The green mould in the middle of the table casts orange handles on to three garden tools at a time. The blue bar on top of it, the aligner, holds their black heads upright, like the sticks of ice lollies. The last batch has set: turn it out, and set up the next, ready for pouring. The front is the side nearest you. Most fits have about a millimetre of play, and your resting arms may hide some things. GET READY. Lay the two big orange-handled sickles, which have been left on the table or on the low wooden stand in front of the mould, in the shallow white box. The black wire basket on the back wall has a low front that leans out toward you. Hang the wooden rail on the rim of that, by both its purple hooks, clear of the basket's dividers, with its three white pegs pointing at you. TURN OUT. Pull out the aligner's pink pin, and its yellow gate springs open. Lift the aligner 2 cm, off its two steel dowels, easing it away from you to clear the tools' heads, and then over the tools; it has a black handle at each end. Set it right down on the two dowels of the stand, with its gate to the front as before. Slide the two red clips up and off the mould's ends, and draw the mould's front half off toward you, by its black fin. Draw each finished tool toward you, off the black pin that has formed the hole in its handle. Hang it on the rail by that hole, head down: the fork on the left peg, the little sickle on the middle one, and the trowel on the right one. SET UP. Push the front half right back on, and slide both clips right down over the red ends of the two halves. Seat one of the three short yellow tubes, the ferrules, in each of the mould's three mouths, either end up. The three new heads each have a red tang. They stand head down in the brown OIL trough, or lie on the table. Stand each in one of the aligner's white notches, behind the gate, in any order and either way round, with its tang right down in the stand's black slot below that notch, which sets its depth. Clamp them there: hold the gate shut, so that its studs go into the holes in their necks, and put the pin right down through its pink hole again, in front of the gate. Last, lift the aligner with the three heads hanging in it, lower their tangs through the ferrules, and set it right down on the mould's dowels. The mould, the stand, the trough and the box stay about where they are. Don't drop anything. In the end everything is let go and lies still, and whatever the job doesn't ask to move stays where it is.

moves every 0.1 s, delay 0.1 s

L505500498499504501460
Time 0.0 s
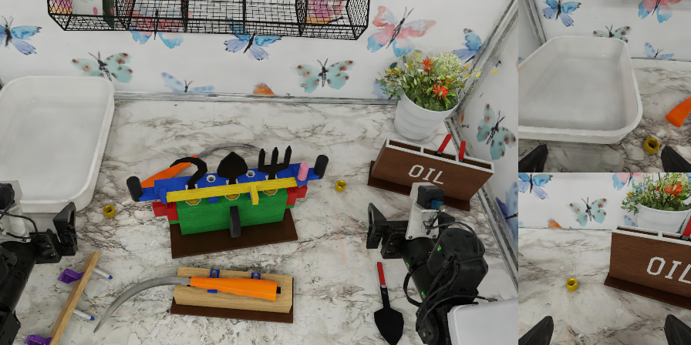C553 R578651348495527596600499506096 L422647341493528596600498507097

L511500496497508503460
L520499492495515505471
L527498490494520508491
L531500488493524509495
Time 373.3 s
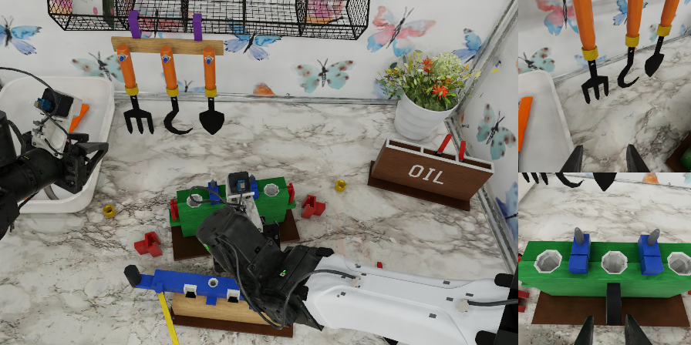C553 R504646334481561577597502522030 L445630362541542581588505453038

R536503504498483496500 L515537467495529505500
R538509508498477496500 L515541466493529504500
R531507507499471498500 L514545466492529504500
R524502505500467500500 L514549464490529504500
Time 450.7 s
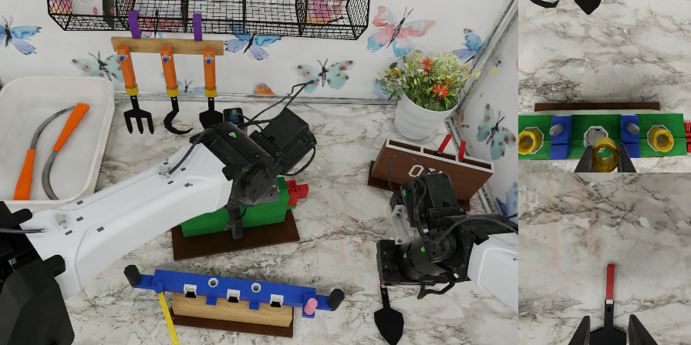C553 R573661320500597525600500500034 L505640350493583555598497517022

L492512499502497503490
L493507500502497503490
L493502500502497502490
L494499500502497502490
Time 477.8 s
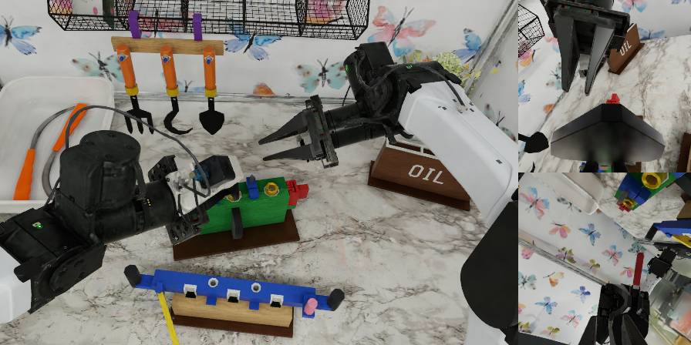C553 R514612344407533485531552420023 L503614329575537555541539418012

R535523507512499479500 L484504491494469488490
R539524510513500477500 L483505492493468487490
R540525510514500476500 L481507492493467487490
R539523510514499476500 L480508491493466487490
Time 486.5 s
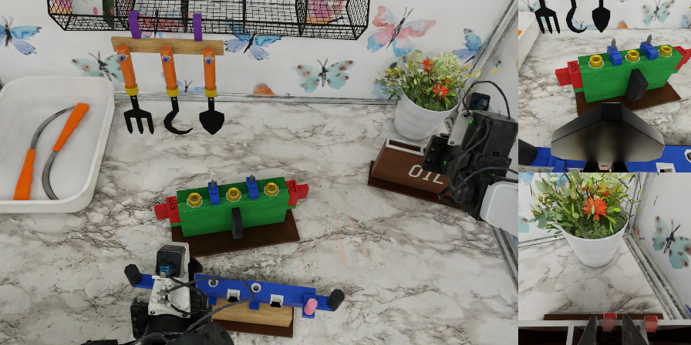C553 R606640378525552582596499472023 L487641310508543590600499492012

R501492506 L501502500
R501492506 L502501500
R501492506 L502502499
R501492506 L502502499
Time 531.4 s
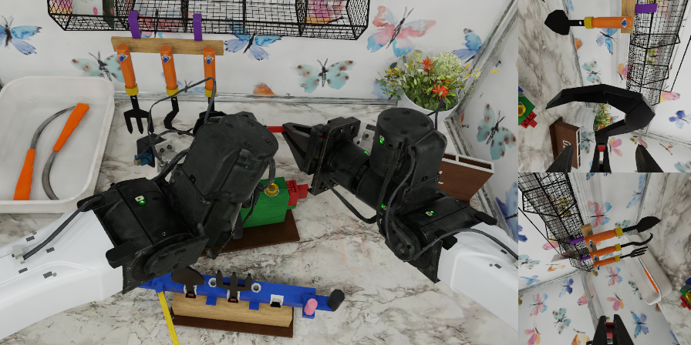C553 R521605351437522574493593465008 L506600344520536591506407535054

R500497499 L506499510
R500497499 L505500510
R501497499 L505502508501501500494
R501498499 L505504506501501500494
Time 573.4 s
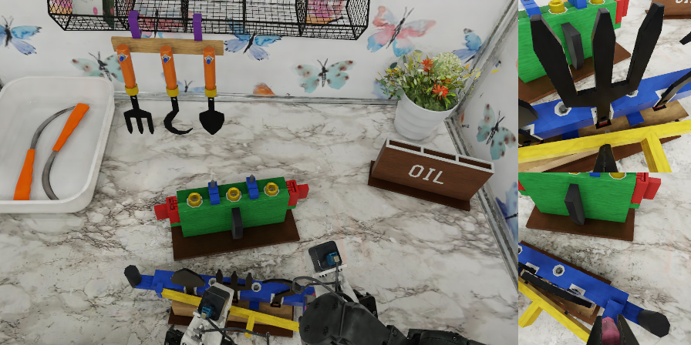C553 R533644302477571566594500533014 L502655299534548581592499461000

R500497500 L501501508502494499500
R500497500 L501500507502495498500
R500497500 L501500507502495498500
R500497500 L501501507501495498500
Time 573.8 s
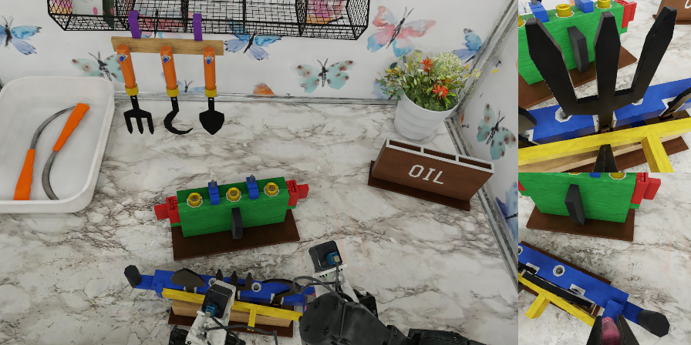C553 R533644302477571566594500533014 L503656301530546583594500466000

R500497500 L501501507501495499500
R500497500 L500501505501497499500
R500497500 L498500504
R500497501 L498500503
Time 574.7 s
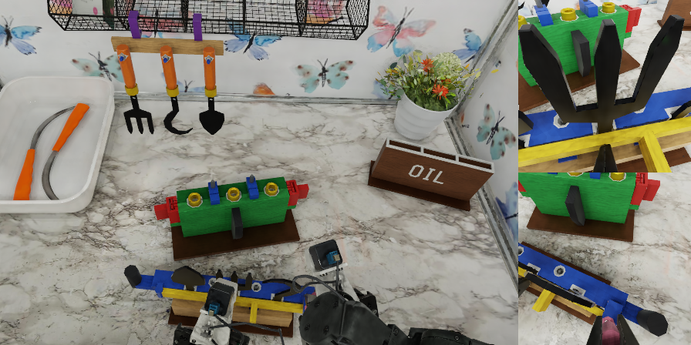C553 R533643302477571566594500533014 L504656303527544585595500470000

L498501502
L497501502
L498501502
L497501501
L497501501
L497502501
L497502501
L497502501
L497502501
L497501501
L498502501
L498502501
L498502501
L498502501
L498502501
L498502501
L498502501
R499503500 L498501501
R499506500 L498501500
R499509500 L498502500
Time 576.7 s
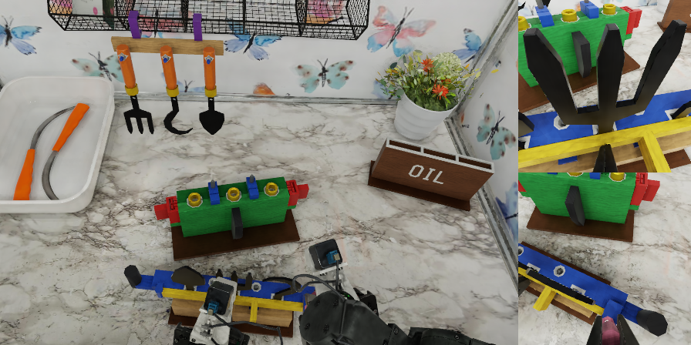C553 R533643302477571566594500533014 L504655303528544586595499470000

R500511499 L498502500
R500514499 L498501500
R500515499 L498502501
R500515499 L498501501
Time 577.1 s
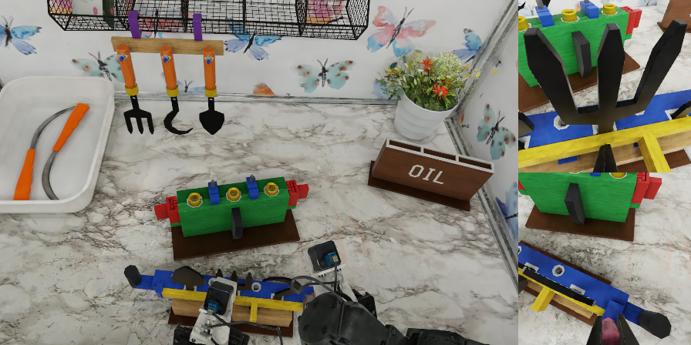C553 R533645302477571566594500533014 L504655303528544586595499470000

R500515499 L498501500
R501514499 L498501500
R501512500 L498501501
R501509500 L498501501
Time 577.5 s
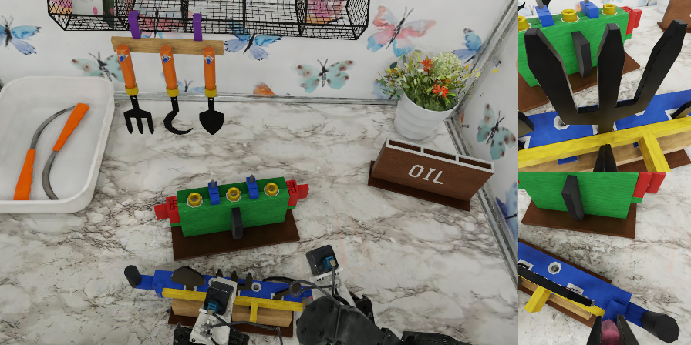C553 R533647302477571566594500533014 L504655303528544586595499470000

R500507499 L498501500
R500506499 L498501500
R500506499 L498501500
R501506499 L498501500
R501506499 L498502500
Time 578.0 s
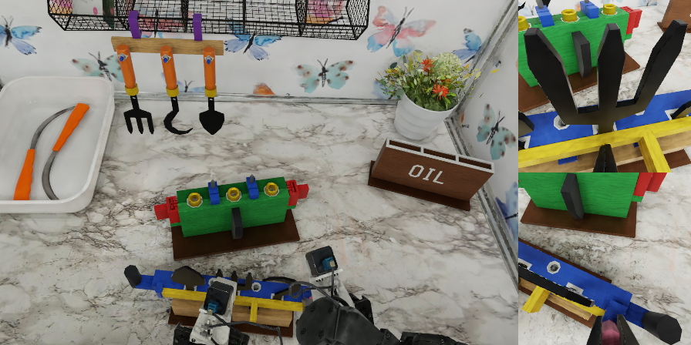C553 R533648302477571566594500533014 L504655303528544586595499470000

R501504499 L498501500
R501504499 L498501500
R501504499 L498501500
R501504500 L498501500
R501504500 L498501500
R501504499 L498501500
R500504499 L498501500
R500504499 L498501500
R501504500 L498501500
R501503500 L498501500
R501503500 L498501500
R500503499 L498501500
R500503499
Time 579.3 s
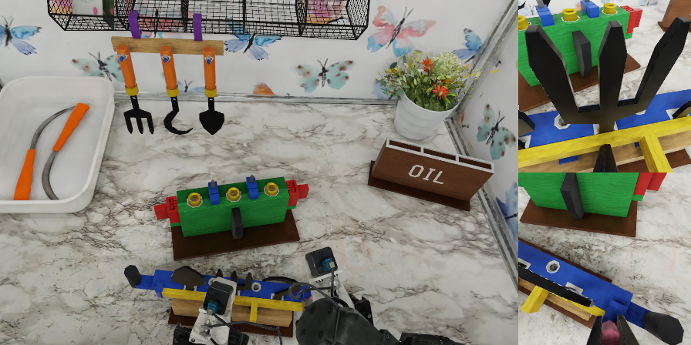C553 R533649302477571566594500533014 L503656303527544586595499470000

R500503499
R501503499
R501503499
R501503500
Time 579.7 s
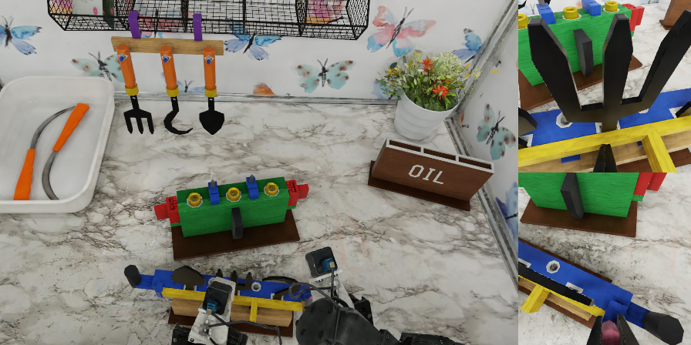C553 R533648302477571566594500533014 L503656303527544585595500470000

R501503500
R501504499
R501504499
R501503499
R501503500
R501503499
R501503499
R501503499
R501503500
R501503500
R501503499500501500522 L499492493
R501503499500501500522 L496485485
R501503499500501500518 L494479478
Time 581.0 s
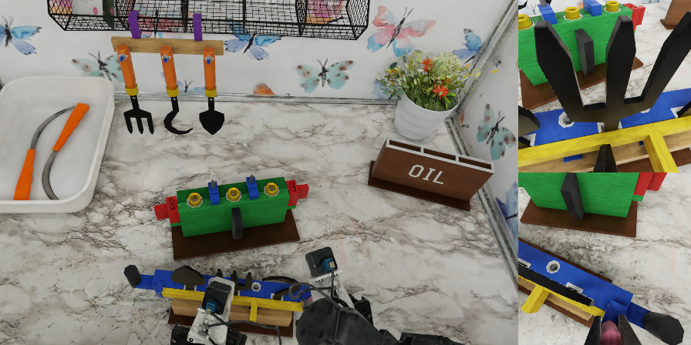C553 R533648302477571566594500533025 L502655303526544586596500471000

R502504499 L494478473
R505497494 L482483478495501503540
R507489489 L470486485491502506540
R507487488 L470491491491502506529
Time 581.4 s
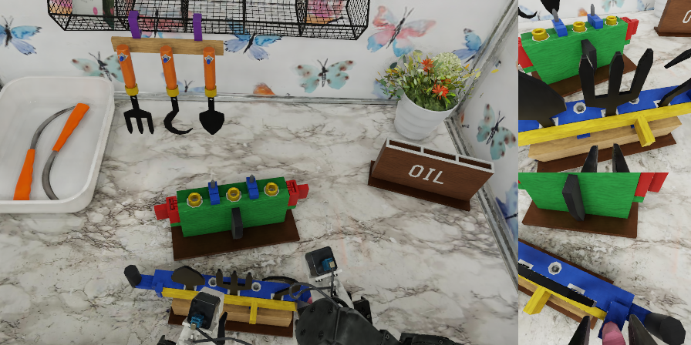C553 R533648301476571566594501534034 L498647296528544585595498470027

R509481489 L467498495489505508500
R511481489500503498500 L463507498487507511500
R512481487500503497500 L458509499486509512500
R512485491500503497500 L471509495488510510500
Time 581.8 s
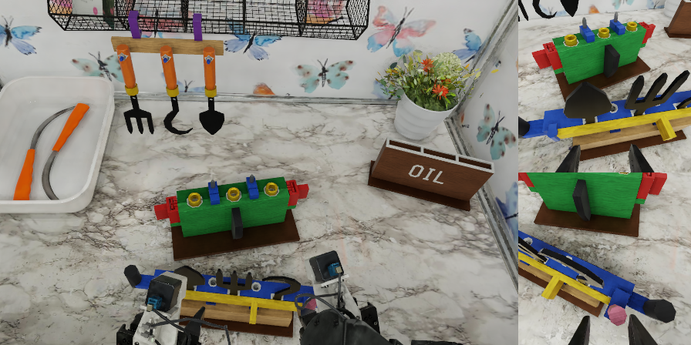C553 R533643298474571565594502535034 L486641298526550583596496472042

R518489498502504497508 L476511499490512510500
R523491504503505497508 L476514504490513510500
R525490507504504498500 L471512510491514509500
R522492507504504497500 L482507504492515507500
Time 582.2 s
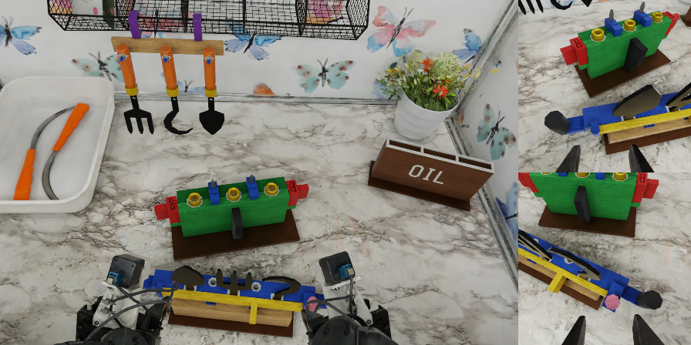C553 R535639296474570566594503534042 L474641302525557578596498471043

R521502506504502496500 L492507502493517505500
R519511505503501495500 L499509502494517505500
R520515506503502495500 L499510504494515504500
R515511505503501497500 L502507503495515502500
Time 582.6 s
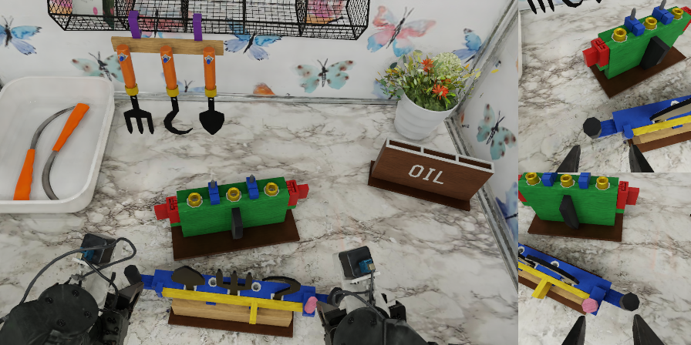C553 R541639299476568569595502530042 L465640306526561575594500467043

R509508504503500499500 L506504501496514500500
R507506503 L508503500497513499500
R506506503 L509502500498513499500
R505506502 L508501501499511499500
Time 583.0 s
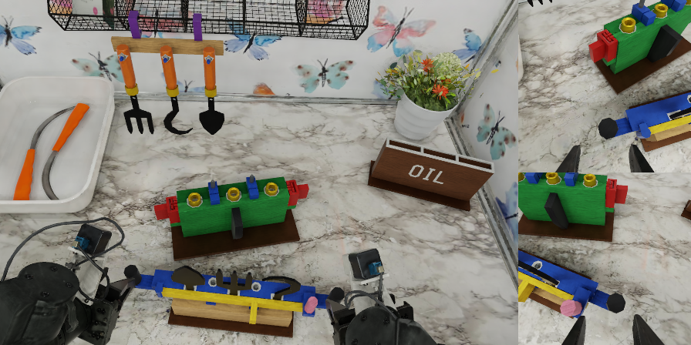C553 R544641300478566572596501529042 L462642308528564571593501463043

R505507501501499500500 L508499502499510498500
R505508501 L508498502499510498500
R504506500 L510498502500509497500
R502504500 L512497500500509497500
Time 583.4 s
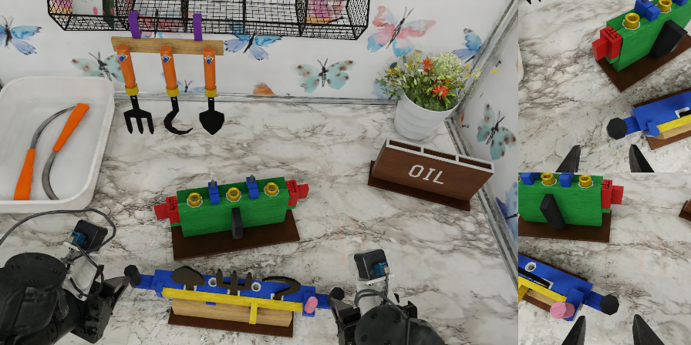C553 R546642301478565573596501528042 L459643309529566570592502461043

R500503499 L514496499500508497500
R500503499 L514497499500507497500
R501503499 L513497500501507497500
R501503499 L513496500501506497500
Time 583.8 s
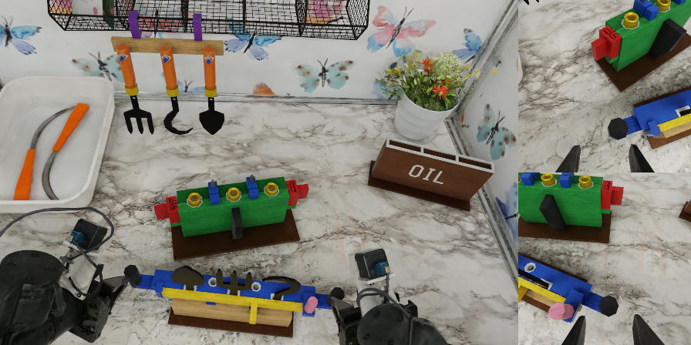C553 R546642301477565573596501529042 L460643309530566569591502459043

R501503499 L512496500501506497500
R501503499 L512497500500506497500
R501503499 L512496500500506497500
R501503499 L512497500500506497500
R501503499 L512496500501506497500
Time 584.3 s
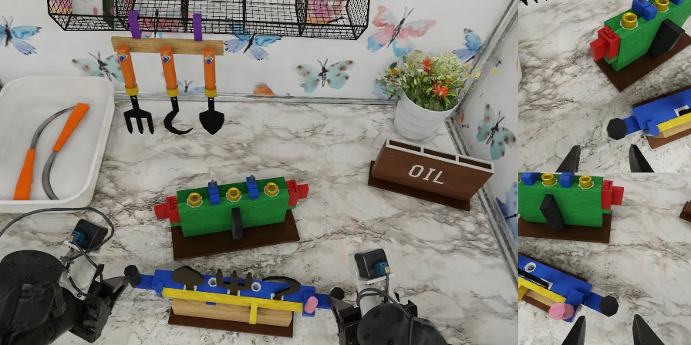C553 R546642301477565573596501529042 L460643309530566569591502458043

R501502499 L512496500501505497500
L512496500501505497500
L512497500500505497500
L512496500500505496500
L512496500500506496500
L512496500501506496500
L512496500501505497500
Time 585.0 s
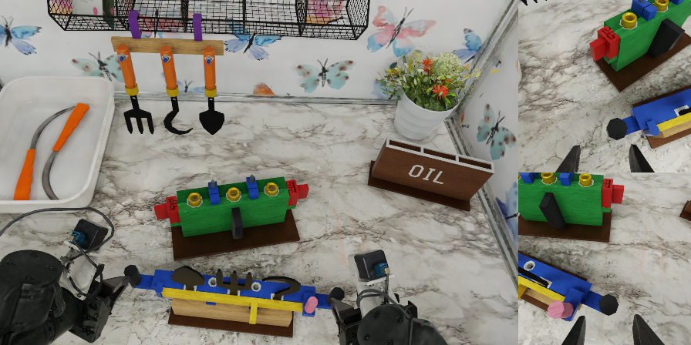C553 R546642301477565572596501530042 L460643309531566569591502458043

L512497500501505497500
L512497500500505497500
L512497500500505497500
L512497500500506497500
L512496500500506497500
L512496500501506497500
L512496500501505497500
L512496500501505497500
R501502500 L515497499500506497500
R501503500500501499500 L518498498500506497500
R501502500 L518497499500506497500
L516496500501505496500
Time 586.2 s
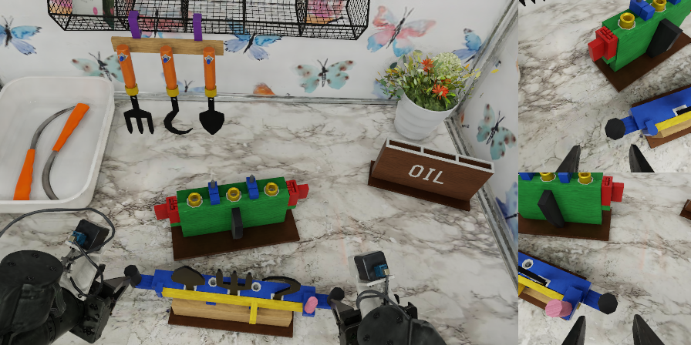C553 R546643301477565572596501530042 L461643309532566569590502457043

R500506505 L511502505501503496500
R499512509 L509507508501503496500
R498511508 L509507507501503497500
R496510509 L511508508500504497500
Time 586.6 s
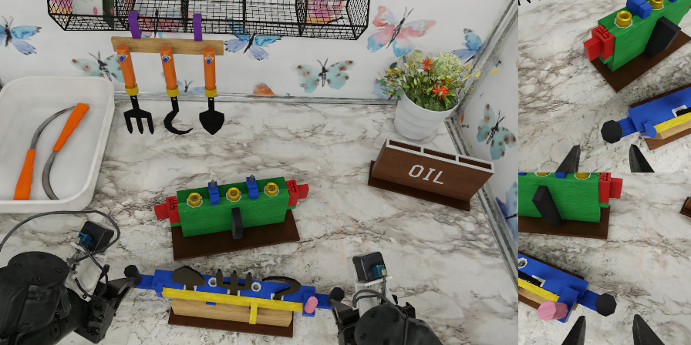C553 R547646302479566572596499528042 L461645310531566568590502457043

R493506509 L515505508502505496500
R493507509 L515505508502505496500
R493504507 L515502506502506495500
R493502507 L515500506502506495500
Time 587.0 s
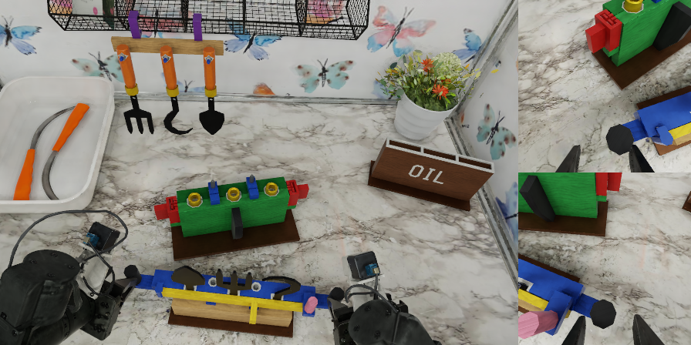C553 R546650304480567572596499528042 L461650311530568567591502458043

R494502507 L515500506502506496500
R495504507 L515502505502506496500
R495506507 L514504505502505497500
R495505507 L514503505502505496500
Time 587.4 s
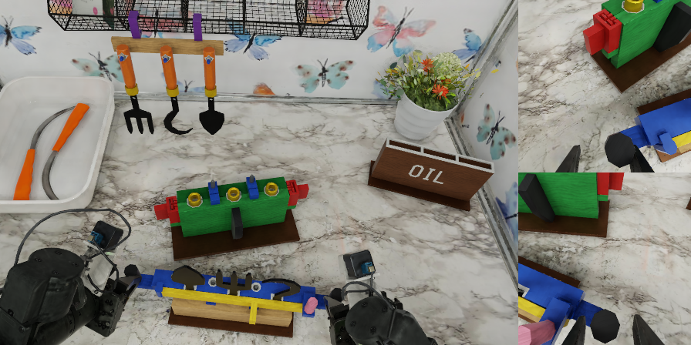C553 R545651305479566572596499528042 L462652313530567568591502458043

R495502505 L514501504502505496500
R496499504 L514497503502505496500
R496497503 L513496502502505496500
R497497502 L512496501501505497500
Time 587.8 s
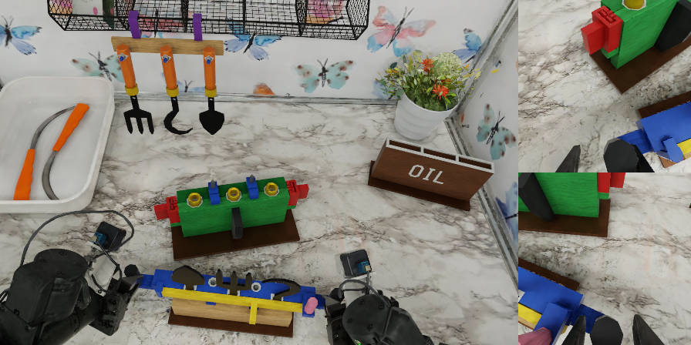C553 R545653306479566572596499529042 L462653314531566568591502458043

R498498502 L512497500500506497500
R498499502 L512498500500506497500
R498499502 L512498500500505497500
R498498501 L511497500500505497500
R498499501 L511497500501505497500
R498499501 L512497500501505497500
R498499501 L511497500501505497500
R498499501 L512497500500505497500
R499499501 L512497500500506497500
R499499502 L512497500500506497500
R499499501 L512497500500505497500
R498499501 L511497500500505497500
R498499501 L511497500501505497500
R498499501 L511497500500505497500
R498499501 L511497500500505497500
R498499501 L512497500500505497500
R499499501 L511497500501505497500
R499499502 L511497500501505497500
R499499502 L512497500500505497500
R498499501 L512497499500505497500
R498499501 L512497500500505497500
R498499501 L516495501501507496500
R498499501 L519494501501509495500
R498499501 L522493502502510494500
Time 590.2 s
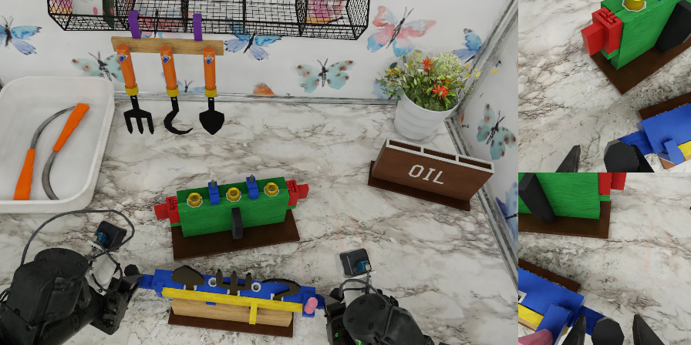C553 R545653306479566572596500529042 L463653314531566568590502457043

R499499501 L521492502502509495500
R499499502 L518492502502508495500
R499499502 L516492502502507496500
R498499501 L513493501502506496500
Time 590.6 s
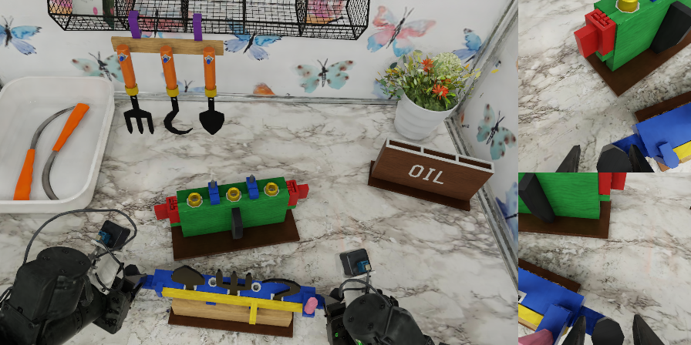C553 R545653306479566572596500529042 L464653314533566567589501455043

R498499501 L509494501501504498500
R498499501 L506496500501503498500
R498499501 L505496500501502498500
R498499501 L506496499501503498500
R499499501 L506497499500503499500
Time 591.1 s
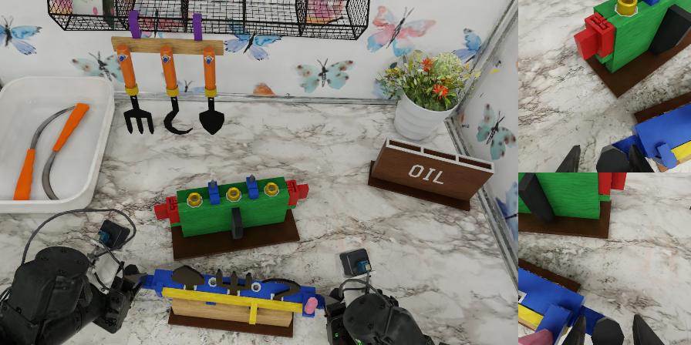C553 R545653306479566572596500529042 L464652315534565568589501455043

R499499502 L506499499499503499500
R499499502 L506499499499503499500
R498499501 L507499499500503499500
R498499501 L507498500500503498500
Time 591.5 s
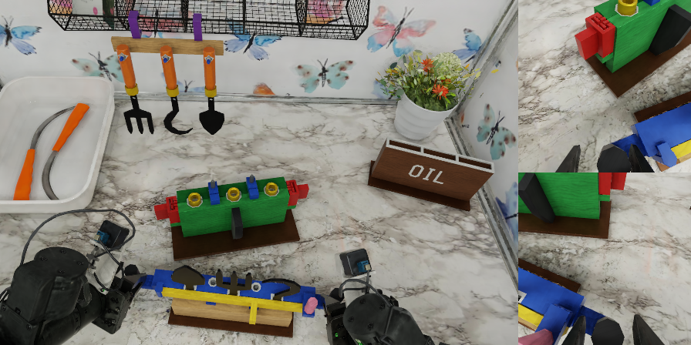C553 R545653306479566572596500529042 L464652314533565568589501455043

R498499501 L507498500500503498500
R498499501 L508498500500503498500
R499499501 L508498500500503498500
R499499501 L508498500500503498500
R499499501 L508498500500503498500
R498499501 L508498500500503498500
R498499501 L507498500500503498500
R499499501 L507497500500503498500
R499499502 L506496501501503498500
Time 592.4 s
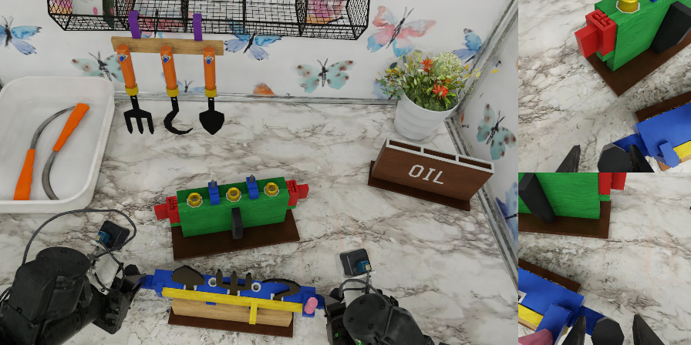C553 R545653306479566572596500529042 L464653314533566568590501455043

R499499501 L506495501501502498500
R498499501 L506495501501502498500
R498499501 L506496501501502498500
R499499501 L505495501501502498500
R499499501 L505495501501502498500
R499499501 L505495501501502498500
R498499501 L505495501501502498500
R499499501 L506495501501502498500
R499499501 L505495501
R499499501 L504496501
R498499501 L504496501
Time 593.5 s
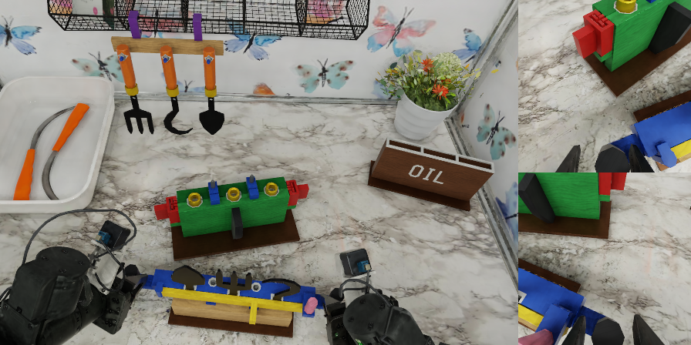C553 R545653306478566572596500529042 L464653314534566567589500455043

R499499501 L503496501
R499499501500500500460 L503498499500501500460
R499500500500500500460 L503500497500500500460
R499500500500500500478 L502501498500499500478
R500500500500501499479 L500501499500498501479
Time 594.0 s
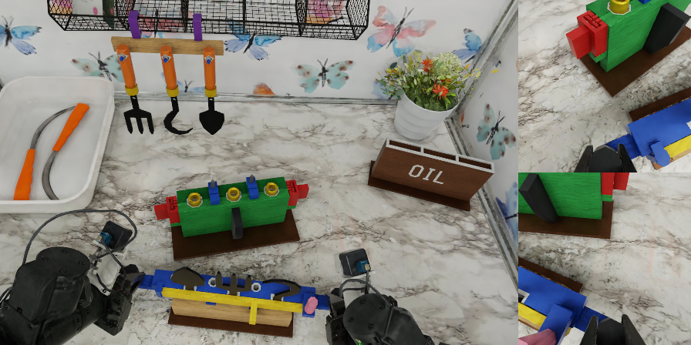C553 R544653306477566572596500530021 L465653314536566566588499453022

R501500501500501499479 L499501499500499501479
hold
R501500504 L499501502
R501500507 L499501503500498501490
R500500510500499499490 L500501506
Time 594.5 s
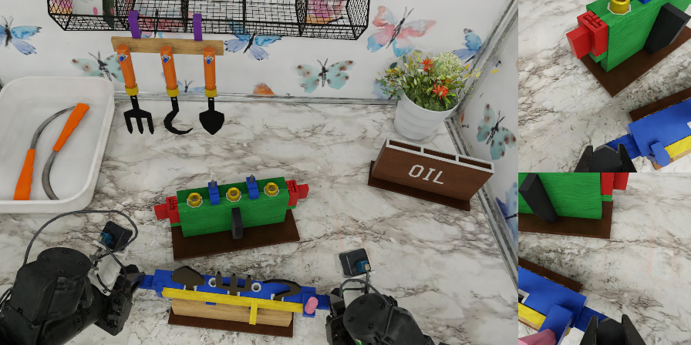C553 R544653306477566572596500530022 L465653314535566567589499454022

R500500512 L499500507
R500500509 L500500506
R499500509 L500500506500498501490
R499500510 L500500506
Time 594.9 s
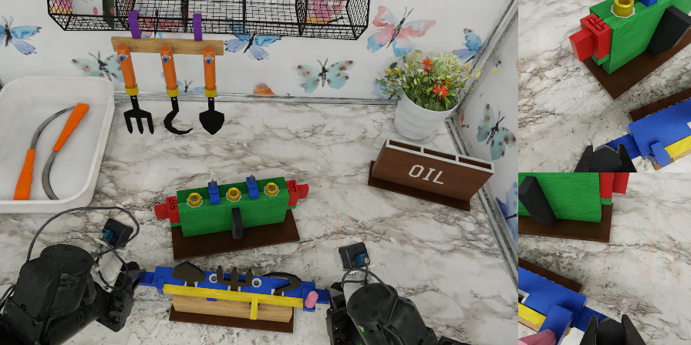C553 R544653309477566572595500531022 L465653315535566567589499455022

R499500509500499499490 L500500506
R499500510 L500500506
R499500510 L500500506500498501490
R499500509 L500500506
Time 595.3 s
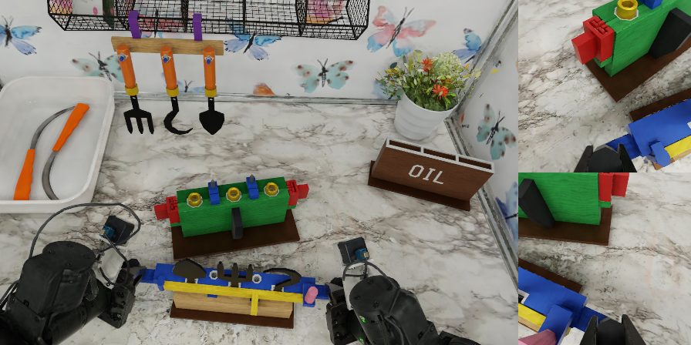C553 R544653311476566572595500531022 L465653316534566568590500456022

R499500507 L500500504
R499500504 L500500503
R499500503 L500500502
R499500503 L499500502
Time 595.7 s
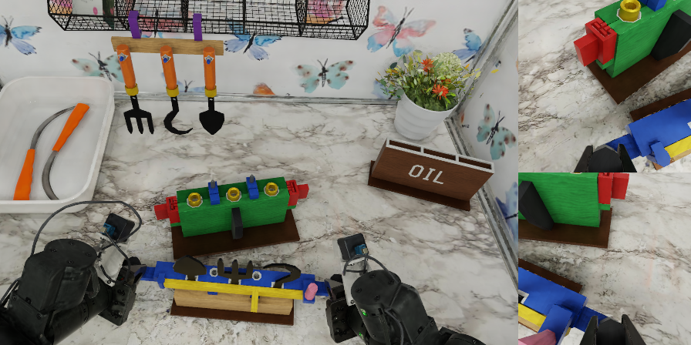C553 R544653312476566572595500532022 L465653317533566568590500456022

R499500503 L499500502
R499500503 L499500502
R499500503 L500500502
R499500503 L500500502
R499500503 L500501502
R499500503 L499500502
R500496501 L499496501
R501492500 L499492499500500500490
R501488500 L499487499
R501485500 L498484500
R502481500 L499479501
R502478501 L500476501
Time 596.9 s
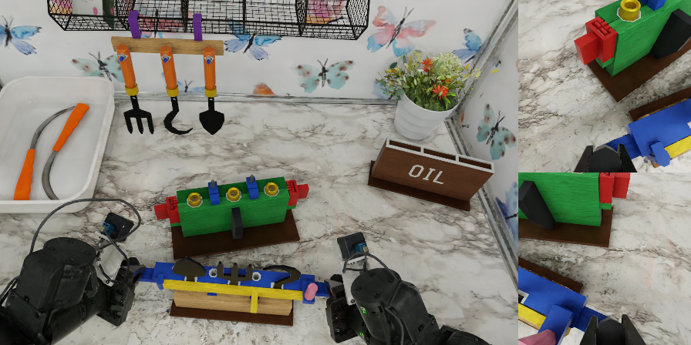C553 R544652311476567570595501532022 L465652316533567567590499457022

R503475501 L500473502
R503473502 L500471502
R503471502 L500469502
R502470502 L500468502
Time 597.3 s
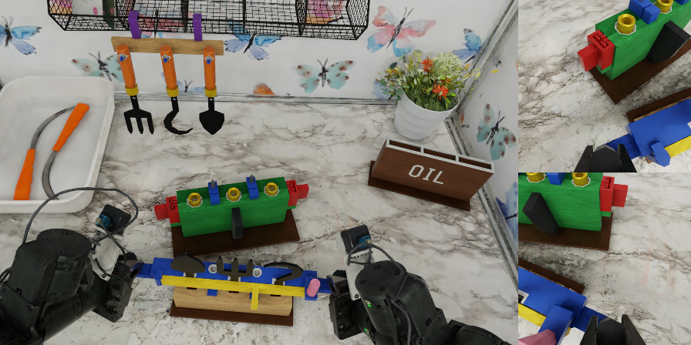C553 R544646311476567570595501532022 L465646316533567566590499457022

R502465502 L500463502
R502461502 L500459502
R503457503 L500455503503500500490
R503456503 L499454502503500500490
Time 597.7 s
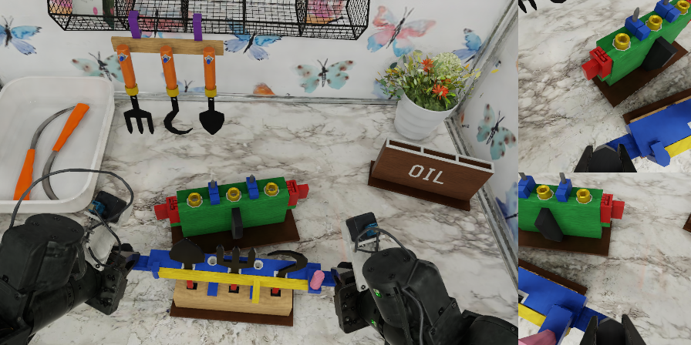C553 R544638311476568569595501532022 L465638316533568566590499457022

R502468503 L499465502503500500490
R502479503 L499477502503500499490
R502489503 L499487502503500499490
R502491503 L499489502503500499490
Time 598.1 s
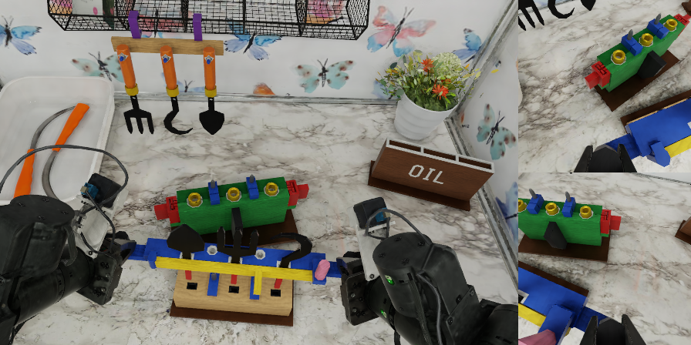C553 R544631311476568570595501532022 L465631316533568566590499456022

R501490503503500499490 L500488502504500499490
R502490503503500499490 L500488502504500499490
R501490503503500499490 L500488502504500499490
R501490503503500499490 L499488502504500499490
R501490503503500499490 L499488503504500499490
R501490503503500499490 L500488502504500499490
R501487503502500502490 L500479502503500502490
R501485503502500505490 L501469502502500505490
R501479504503500508490 L501456504503500508490
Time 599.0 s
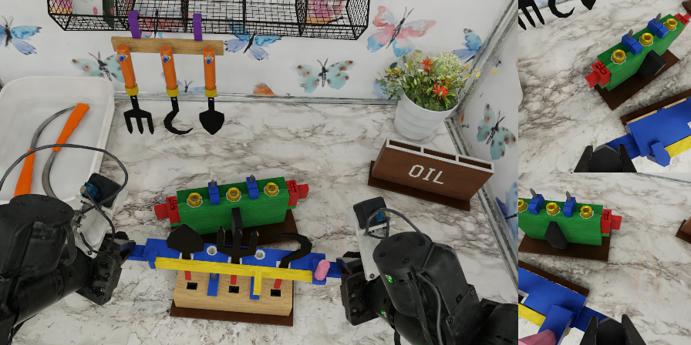C553 R544630311475568569595502532022 L465629316532568566590500457022

R502475505503500509490 L501450505503500509490
R501479504503500506490 L500461504503499506490
R500479506503499506490 L500462503503499506490
R500480507503499507490 L500461503503498507490
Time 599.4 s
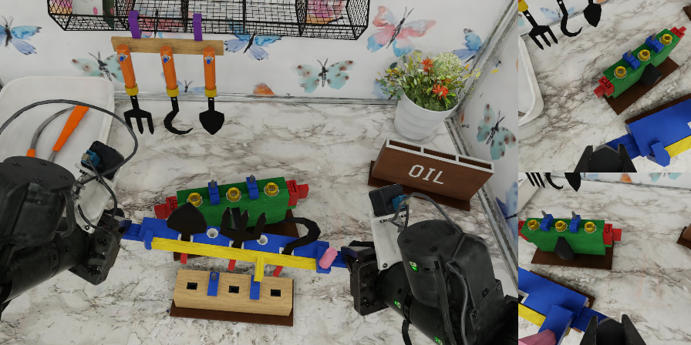C553 R545624313470564571594510531022 L466617318526570567589508456022

R500482507503499506490 L501466503503498506490
R500481520504496506490 L500465507504495506490
R500483533504493506490 L500466511504492506490
R499484531504492506490 L499471511503492505490
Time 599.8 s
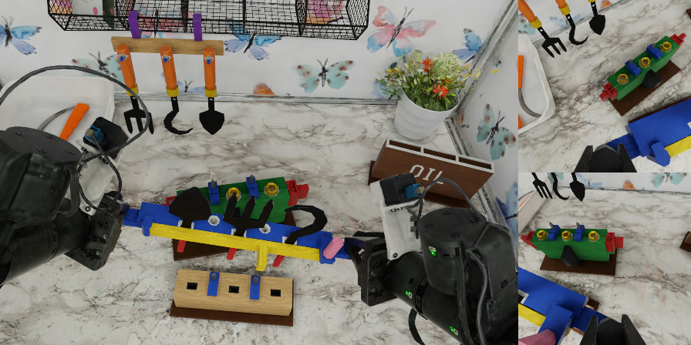C553 R545620315465561571593516533022 L467608319521571568589514458022

R496488536504491505490 L497478512503490504490
R495492539504489504490 L496485510503489503490
R496494545504488503490 L499485514503488503490
R497491538505490503490 L499485512504490502490
